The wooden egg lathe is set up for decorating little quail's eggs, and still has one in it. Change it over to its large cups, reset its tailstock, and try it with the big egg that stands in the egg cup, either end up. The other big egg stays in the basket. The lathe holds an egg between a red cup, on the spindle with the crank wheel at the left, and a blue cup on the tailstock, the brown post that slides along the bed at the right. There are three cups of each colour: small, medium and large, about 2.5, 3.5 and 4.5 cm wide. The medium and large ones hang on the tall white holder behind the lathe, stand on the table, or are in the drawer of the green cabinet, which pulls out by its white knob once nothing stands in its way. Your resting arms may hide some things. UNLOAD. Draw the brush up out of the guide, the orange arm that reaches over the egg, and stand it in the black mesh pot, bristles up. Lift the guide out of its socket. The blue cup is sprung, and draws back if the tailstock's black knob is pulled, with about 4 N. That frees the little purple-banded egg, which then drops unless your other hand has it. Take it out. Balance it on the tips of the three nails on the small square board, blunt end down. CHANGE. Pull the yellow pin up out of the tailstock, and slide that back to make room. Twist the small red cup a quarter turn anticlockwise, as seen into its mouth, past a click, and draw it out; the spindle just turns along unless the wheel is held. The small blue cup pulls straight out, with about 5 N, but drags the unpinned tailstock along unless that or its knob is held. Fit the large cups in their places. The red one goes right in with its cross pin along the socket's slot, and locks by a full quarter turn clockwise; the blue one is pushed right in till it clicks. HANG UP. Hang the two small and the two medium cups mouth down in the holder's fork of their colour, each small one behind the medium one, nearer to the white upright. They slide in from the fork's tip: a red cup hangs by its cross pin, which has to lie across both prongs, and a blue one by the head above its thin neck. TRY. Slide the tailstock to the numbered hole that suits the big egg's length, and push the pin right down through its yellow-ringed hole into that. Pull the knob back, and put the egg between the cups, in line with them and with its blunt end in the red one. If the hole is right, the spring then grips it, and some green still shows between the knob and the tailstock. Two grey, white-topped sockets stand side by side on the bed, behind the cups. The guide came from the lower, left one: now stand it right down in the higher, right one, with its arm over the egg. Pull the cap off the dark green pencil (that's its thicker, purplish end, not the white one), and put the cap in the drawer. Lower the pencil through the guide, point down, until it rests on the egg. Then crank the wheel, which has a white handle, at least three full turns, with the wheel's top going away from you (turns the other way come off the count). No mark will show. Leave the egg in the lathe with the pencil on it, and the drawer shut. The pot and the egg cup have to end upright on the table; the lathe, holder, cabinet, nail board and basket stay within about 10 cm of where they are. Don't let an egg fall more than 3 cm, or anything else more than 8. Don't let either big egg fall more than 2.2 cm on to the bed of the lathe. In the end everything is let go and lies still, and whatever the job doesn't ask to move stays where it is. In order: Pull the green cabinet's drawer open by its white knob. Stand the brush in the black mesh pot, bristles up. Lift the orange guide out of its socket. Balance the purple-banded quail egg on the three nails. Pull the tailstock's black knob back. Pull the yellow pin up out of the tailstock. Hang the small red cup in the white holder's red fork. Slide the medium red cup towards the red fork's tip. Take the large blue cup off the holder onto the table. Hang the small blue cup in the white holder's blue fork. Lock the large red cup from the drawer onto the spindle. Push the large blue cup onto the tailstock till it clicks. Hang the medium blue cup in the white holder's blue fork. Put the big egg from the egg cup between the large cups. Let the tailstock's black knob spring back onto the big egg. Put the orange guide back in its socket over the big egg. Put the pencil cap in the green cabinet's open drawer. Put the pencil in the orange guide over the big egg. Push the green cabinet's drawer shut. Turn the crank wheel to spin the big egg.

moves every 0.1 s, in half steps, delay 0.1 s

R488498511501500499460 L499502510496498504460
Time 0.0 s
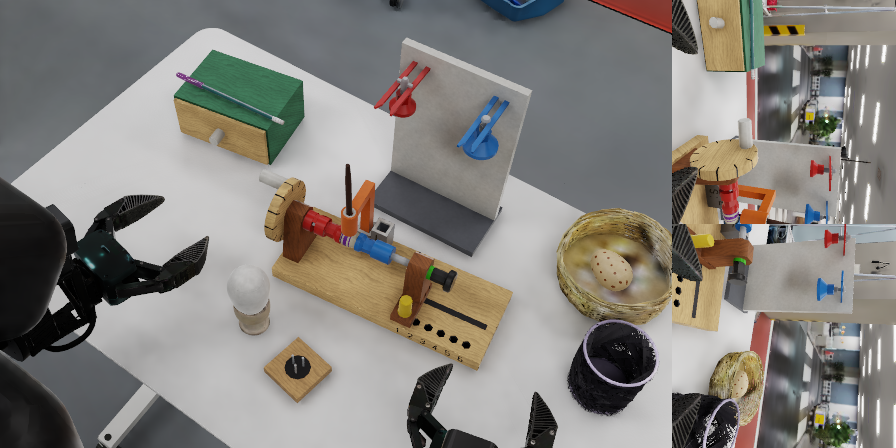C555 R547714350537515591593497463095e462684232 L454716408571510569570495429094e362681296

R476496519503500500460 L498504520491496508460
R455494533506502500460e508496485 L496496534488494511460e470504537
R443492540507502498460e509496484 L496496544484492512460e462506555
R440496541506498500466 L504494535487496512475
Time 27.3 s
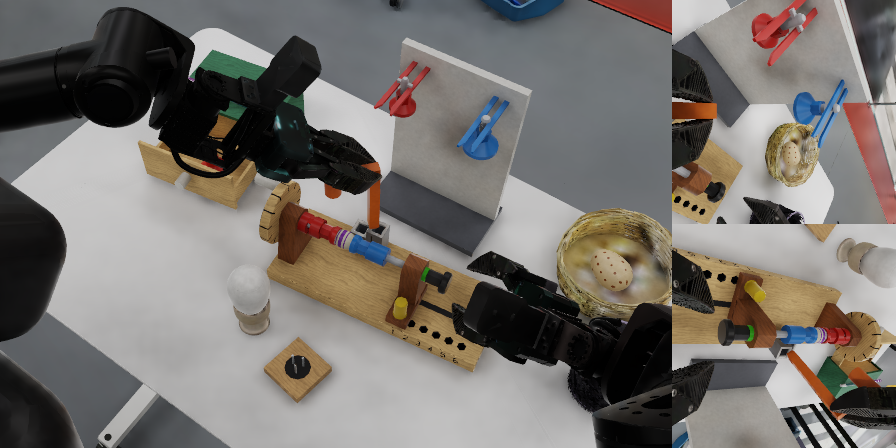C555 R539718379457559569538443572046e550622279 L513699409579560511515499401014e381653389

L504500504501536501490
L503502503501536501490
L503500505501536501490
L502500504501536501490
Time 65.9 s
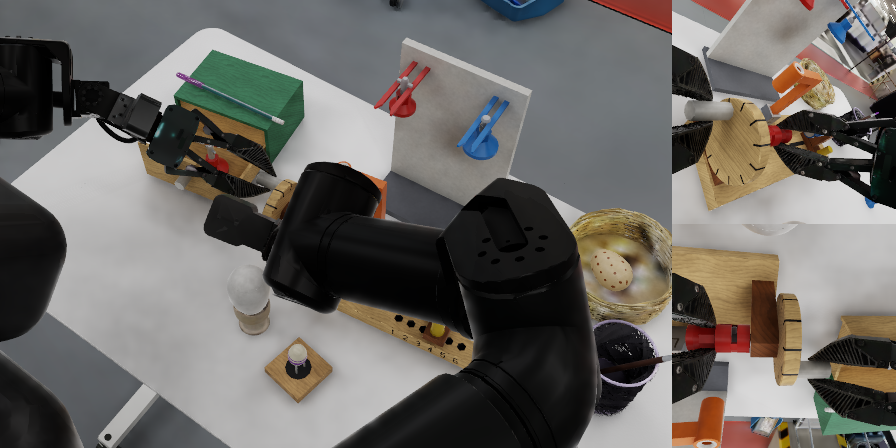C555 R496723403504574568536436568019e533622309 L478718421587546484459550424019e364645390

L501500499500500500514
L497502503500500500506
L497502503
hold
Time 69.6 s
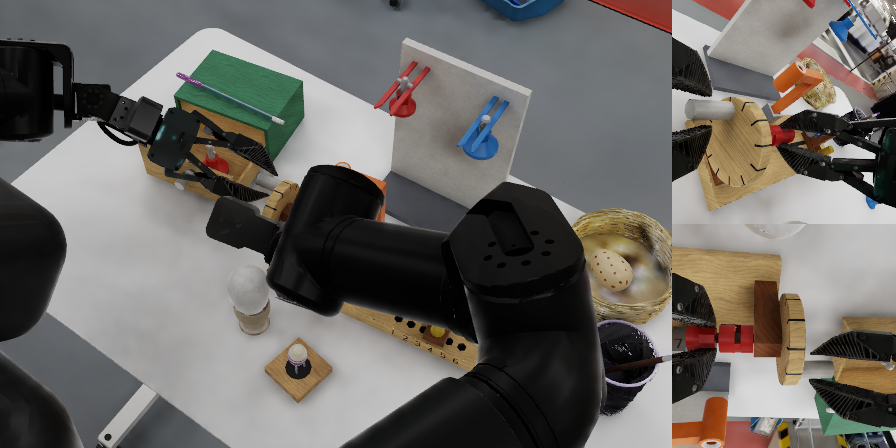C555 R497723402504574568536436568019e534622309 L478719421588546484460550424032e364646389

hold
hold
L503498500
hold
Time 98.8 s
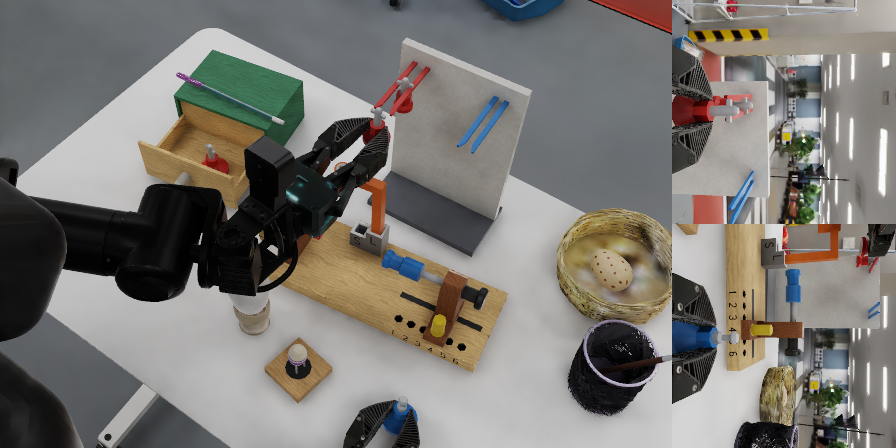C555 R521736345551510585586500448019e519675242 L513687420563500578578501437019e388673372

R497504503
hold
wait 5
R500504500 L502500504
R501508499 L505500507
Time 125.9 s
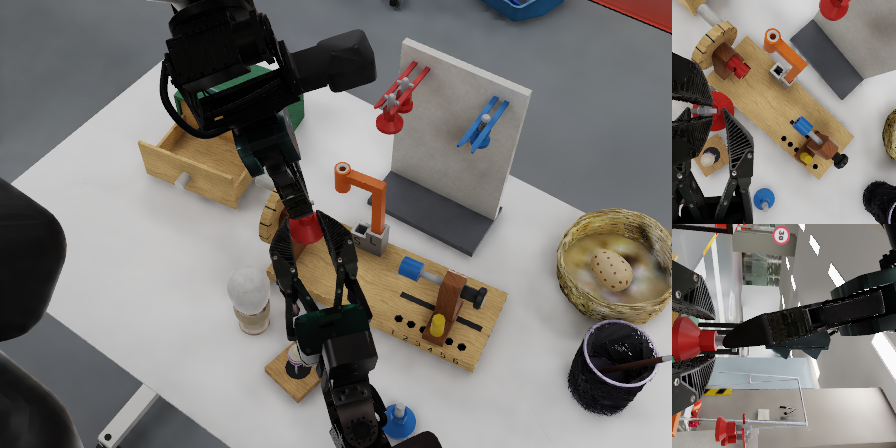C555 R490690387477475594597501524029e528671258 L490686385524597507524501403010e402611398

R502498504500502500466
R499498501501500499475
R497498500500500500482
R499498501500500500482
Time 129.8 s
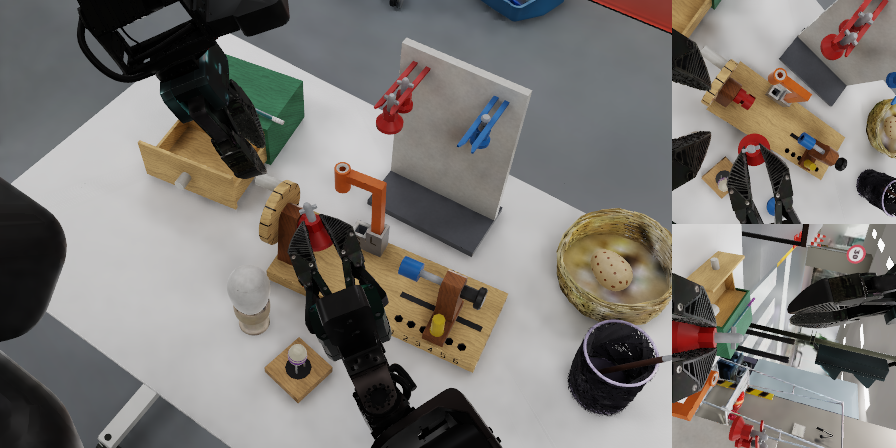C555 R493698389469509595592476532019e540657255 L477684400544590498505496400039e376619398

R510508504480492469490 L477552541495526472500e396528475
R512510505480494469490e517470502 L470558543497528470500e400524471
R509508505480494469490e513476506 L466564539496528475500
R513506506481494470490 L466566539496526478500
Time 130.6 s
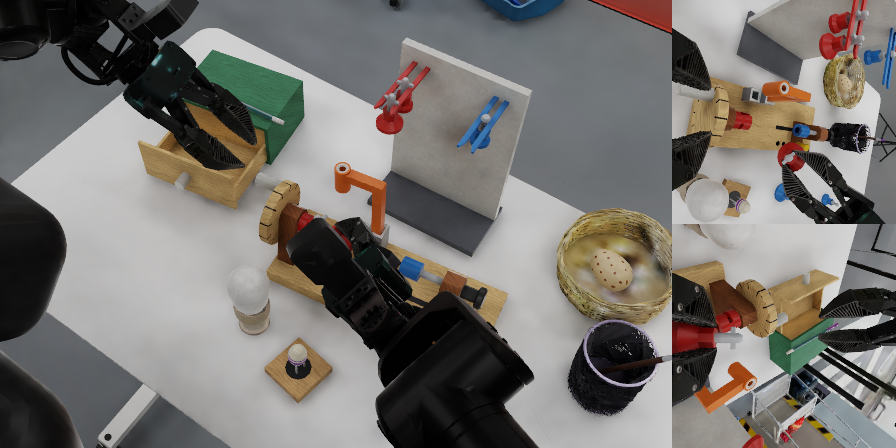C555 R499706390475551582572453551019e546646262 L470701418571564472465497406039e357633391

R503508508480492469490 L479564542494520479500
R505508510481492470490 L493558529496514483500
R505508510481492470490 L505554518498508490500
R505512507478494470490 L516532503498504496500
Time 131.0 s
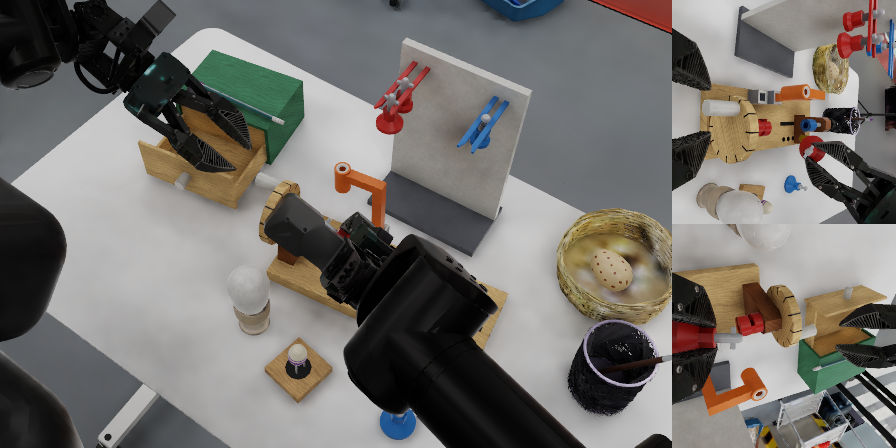C555 R501709391485568572558447562019e546641274 L469712423575554461454500411039e364642391

R503510508478492470490 L515522498
R505512510480492469490 L510510498
R509516511481494470490e476484572 L504506498
R504524517486494480490e475496558
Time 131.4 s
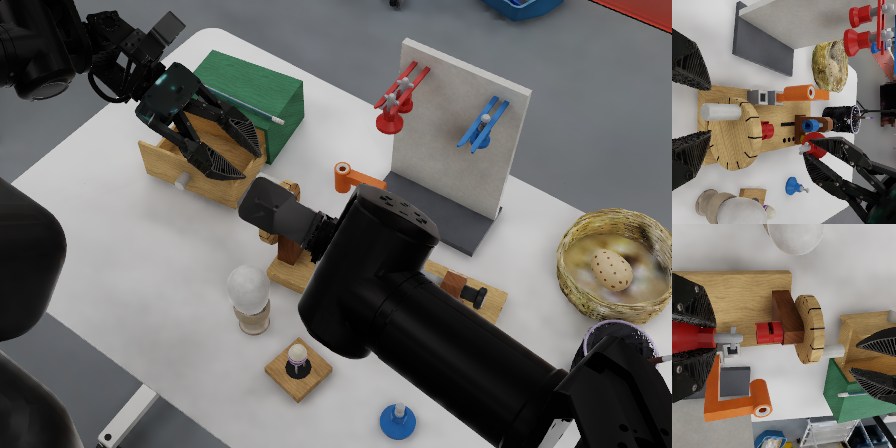C555 R503713392499580560544447572019e543638287 L471714423575554461454500411039e368645391

R503530521491496486490
R505522512494498492490
R501516511
R504516514
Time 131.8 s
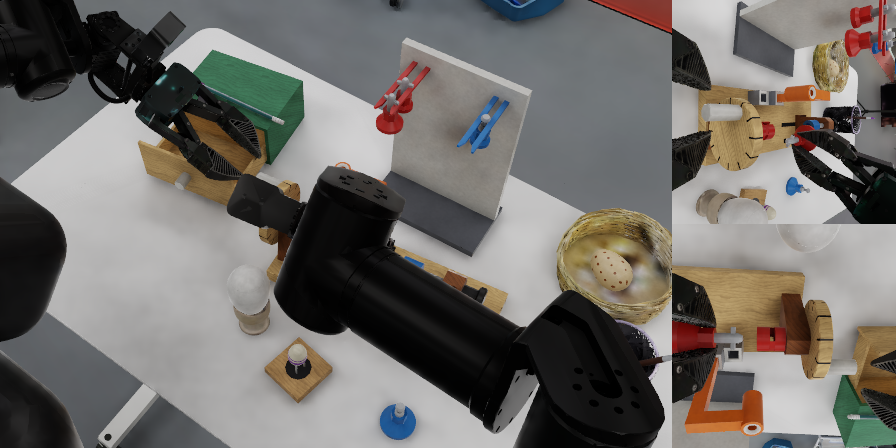C555 R503717396503582557539447575019e540638294 L471714423575554461454500411039e368645391

R502518513
R502518507
R500514506
R500510503
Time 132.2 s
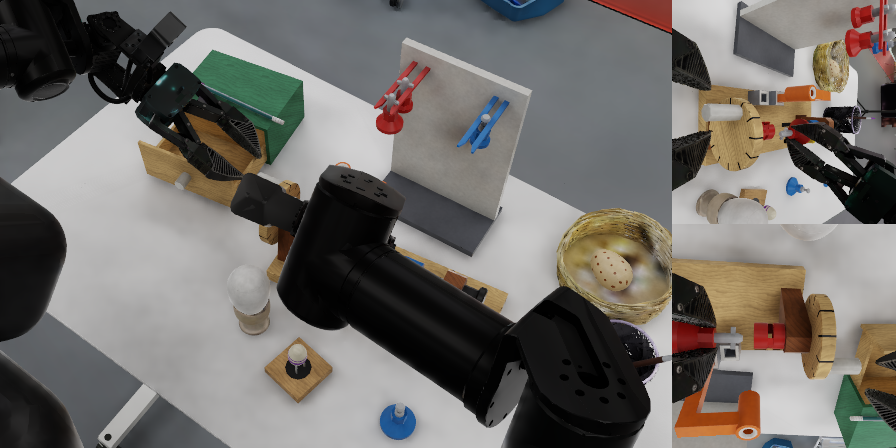C555 R504720398503583556539447575019e538639296 L471714423575554461454500411039e368645391

R499510504
R500512506
R500512506
R500508503
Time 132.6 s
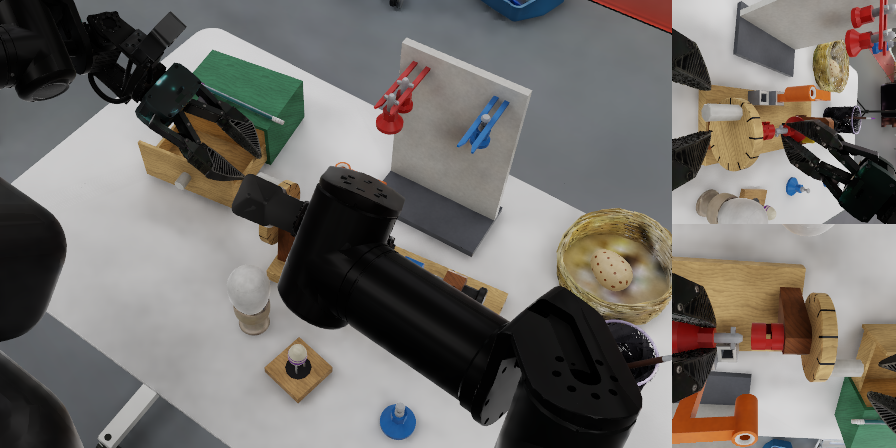C555 R504722399503583556539447575019e538640296 L471714423575554461454500411039e368645391

hold
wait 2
R499502501
R495502503
R492502503
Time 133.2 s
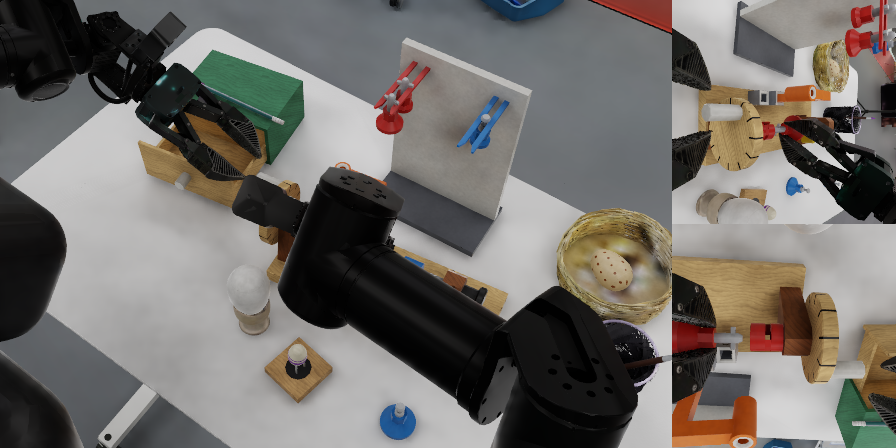C555 R503723399503583556539447575019e537640297 L471714423575554461454500411039e368645391

R492504503
R497502503
hold
hold
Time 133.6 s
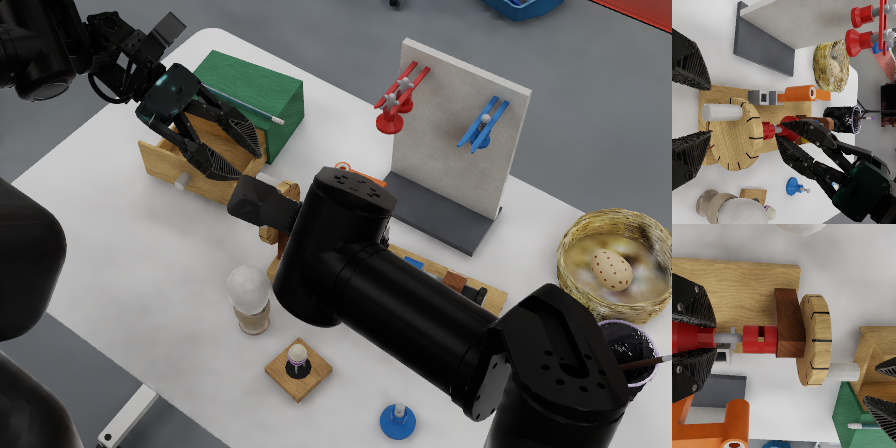C555 R502723400502583556539447576019e537640298 L471714423575554461454500411039e368645391

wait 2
R499500501
R497500503
R495500503
R493500502
R493500502
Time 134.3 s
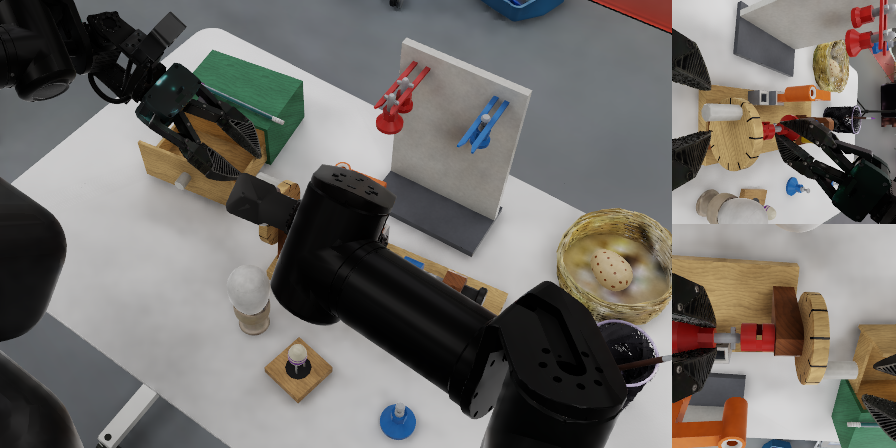C555 R501723400503583556539447575019e536641298 L471714423575554461454500411039e368645391

R493502502
R493502502
R492502503
R492500503
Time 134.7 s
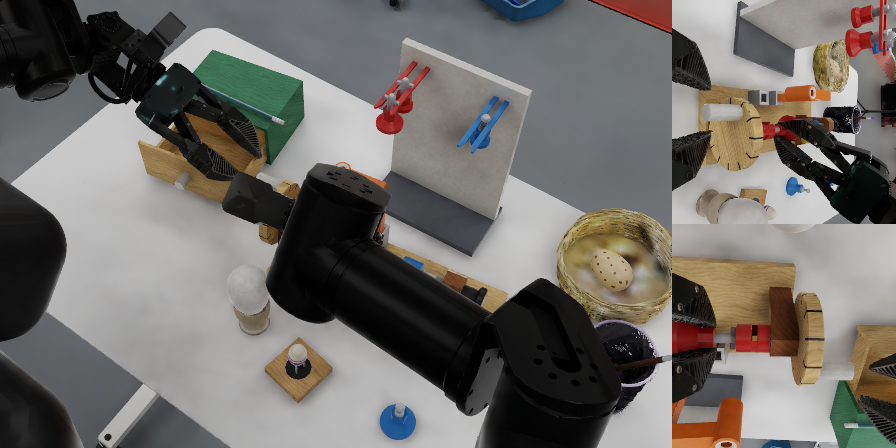C555 R500723401503583556539447575019e535641299 L471714423575554461454500411039e368645391

R492500503
R490500505
R486500507
R486500507
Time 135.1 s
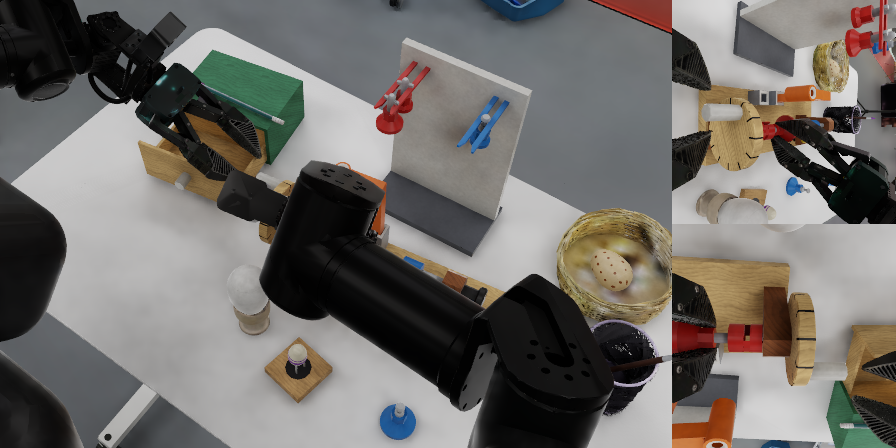C555 R498723402503583556539447575019e534641301 L471714423575554461454500411039e368645391

R486500507
R492500503
R496500502
hold
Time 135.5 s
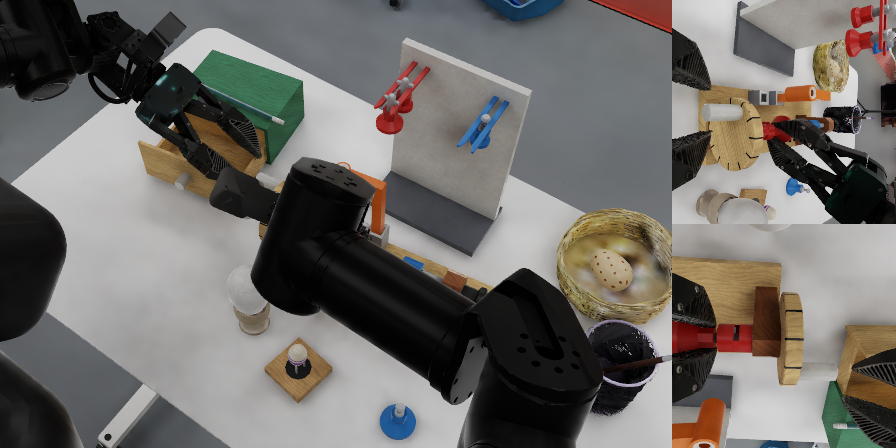C555 R497723403503583556539447576019e533642302 L471714423575554461454500411039e368645391

hold
L507504495
L514508491
L519512487
L518512486
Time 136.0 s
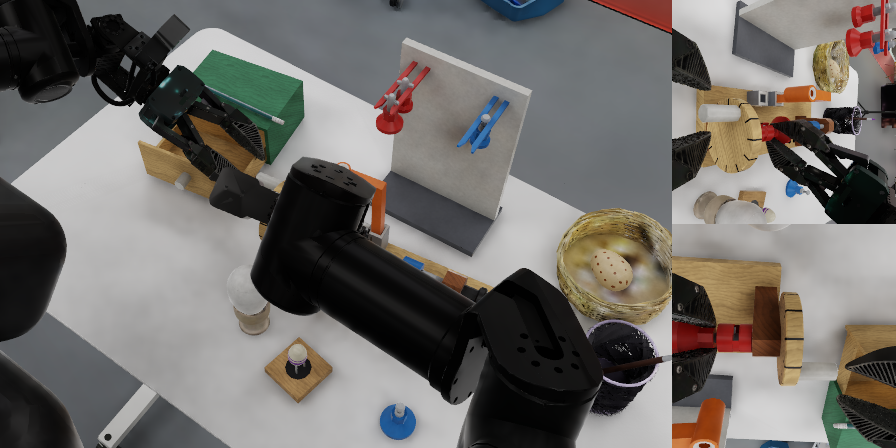C555 R497723403503583556539447575019e533642302 L473715422575554461454500411039e369645391

L513512488
L509510492
L509510492
L508510494
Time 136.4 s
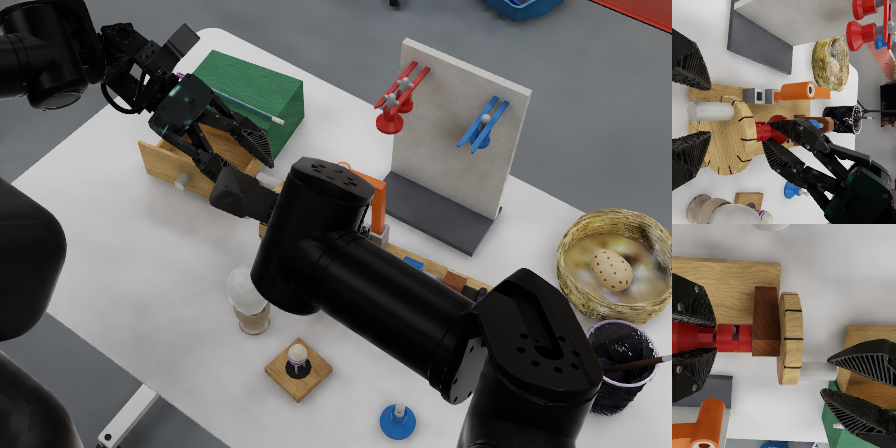C555 R497723403503583556539447575019e533642302 L476717420575553461454500411039e371647391

L508510494
L507508495
L505506497
L501506499500500500461
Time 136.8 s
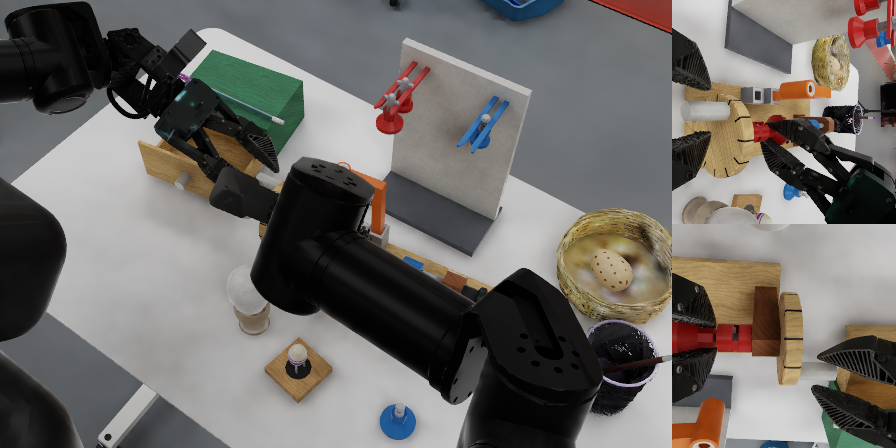C555 R497723403503583556539447575019e533642302 L477718419575553461454500411039e372647391

L500504500500500500461
L499502499500500500469
L500500500500500500482
L500500500500500500482
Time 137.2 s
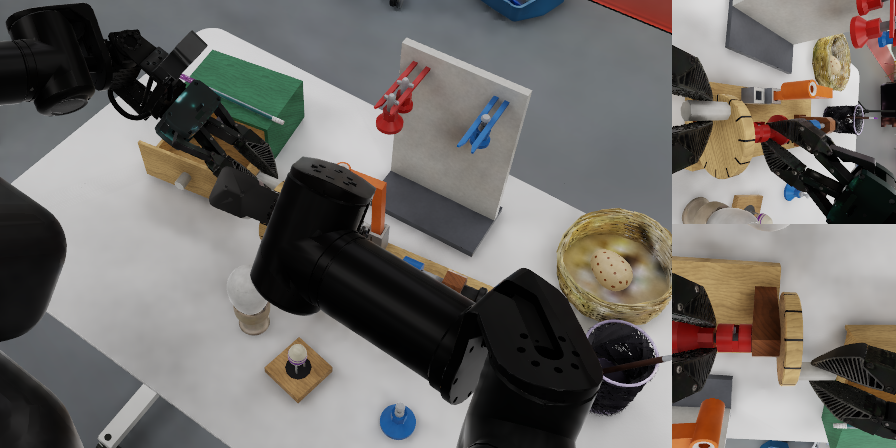C555 R497723403503583556539447575019e533642302 L477718419575553461454500411018e372647391

L500500500500500500482
hold
hold
L499500499
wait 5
R497500500
R496500502
R495500503
R495500503
R496500502
hold
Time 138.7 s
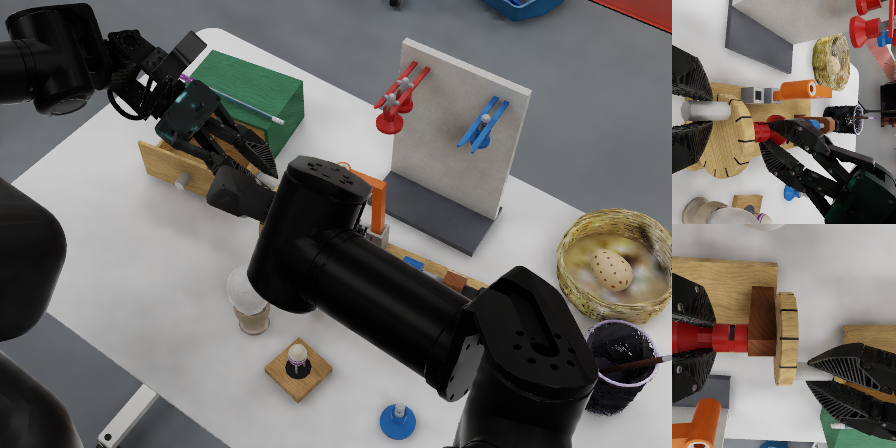C555 R496723403503583556539447575019e533642302 L477718419575553461454500411018e372647391

hold
hold
L497494497
L495490493
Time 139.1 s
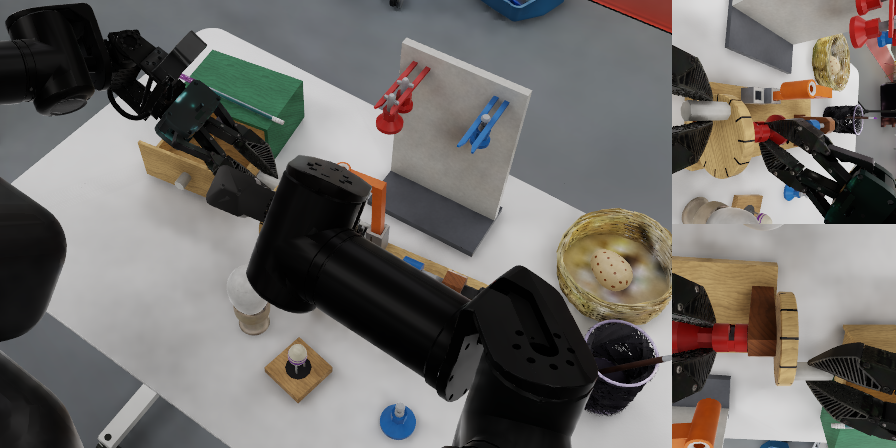C555 R496723403503583556539447575019e532642302 L477718419575553461454500411018e371647391

L494488489
L492488488
L494494492
L499498499
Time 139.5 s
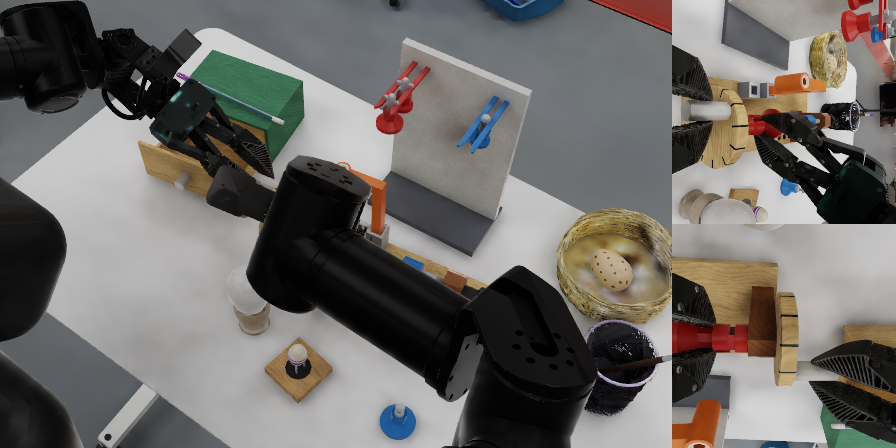C555 R496723403503583556539447575019e532642302 L476716417575553461454500411018e368645391

hold
hold
L495498493
L491494486
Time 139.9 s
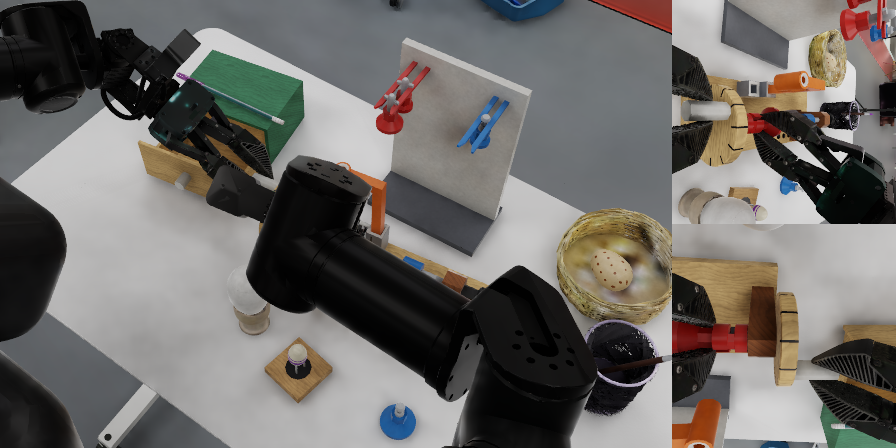C555 R496723403503583556539447575019e532642302 L476715416575553461454500411018e367645391

L489494479
L487498478
L492500485
L492502488
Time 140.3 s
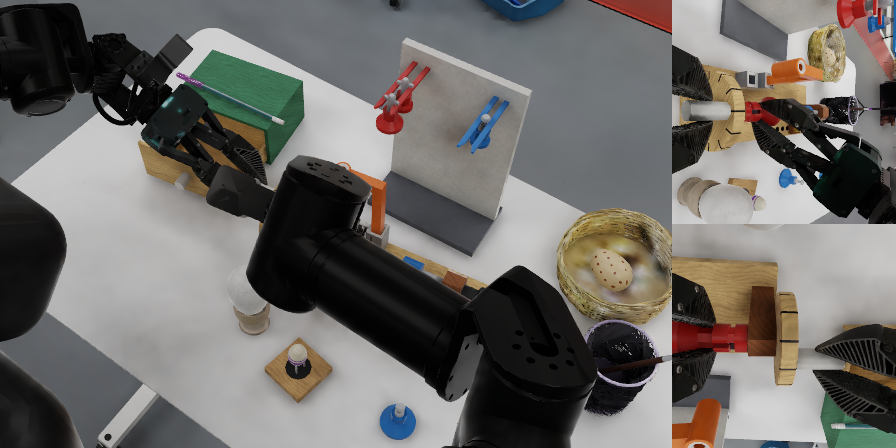C555 R496723403503583556539447575019e532642302 L474715412575553461454500411018e363644390

L492504488
L492506488
L495504493
L495504493
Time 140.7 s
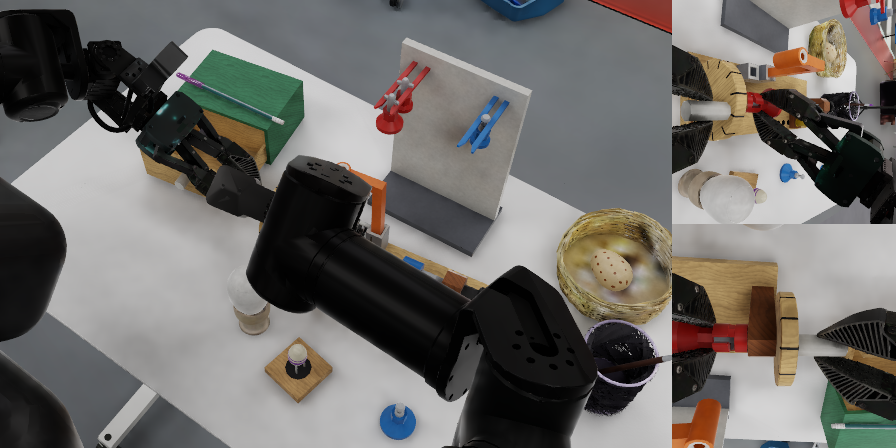C555 R496723403503583556539447575019e532642302 L473715410575553461454500411018e361643389

L494506492
L495508490
L495506493
L495506493
